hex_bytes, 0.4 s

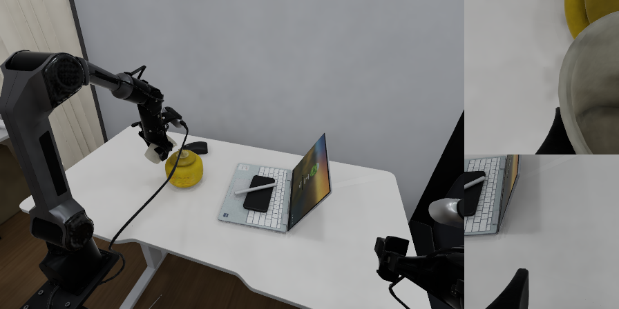R 269 326 209, 15 60 79, 96 10 -25, 100. L -239 461 673, -11 96 27, 71 26 -66, 60. Camera 620, 0 58 82, 100 0 0

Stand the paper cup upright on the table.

8008008008008008000009504279948C7AB8466694
